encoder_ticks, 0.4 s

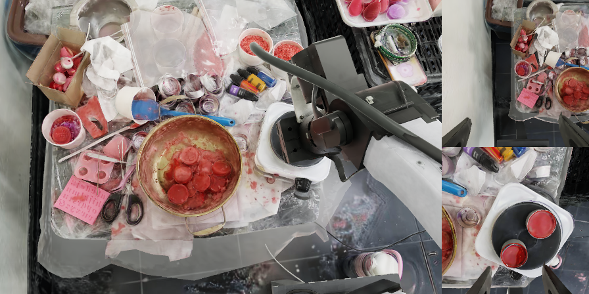R joints 14 83 58 -53 5 5, 283 -174 107, 24 -2 -97, 15 -99 6, 51. L joints 13 78 99 -84 7 11, 277 273 317, 47 -2 -88, -1 -100 2, 92. Camera 106 6 678, 29 -8 -95, -9 -99 5
2203,2989,2709,1450,2107,2102,51,2194,2933,3173,1088,2132,2178,92

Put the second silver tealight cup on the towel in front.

2202,3006,2699,1455,2065,2091,52,2194,2933,3173,1088,2132,2178,92
